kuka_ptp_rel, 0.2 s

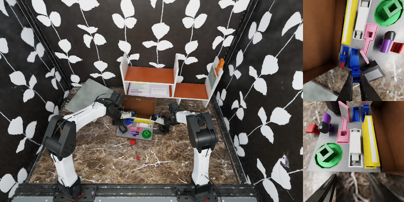R joints 13 117 68 -24 -43 -65, 370 -102 16, 7 72 -70, 100 -10 0, 70. L joints -25 109 83 -45 7 60, 381 100 80, 23 -26 -94, -97 -9 -21, 16. Camera -131 -64 882, 65 -1 -76, 0 -100 2

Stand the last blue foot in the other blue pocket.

R: GRIP(70.4)
L: PTP_REL {A1 0.59, A2 1.15, A3 0.29, A4 0.22, A5 0.97, A6 2.88}
L: GRIP(0.0)
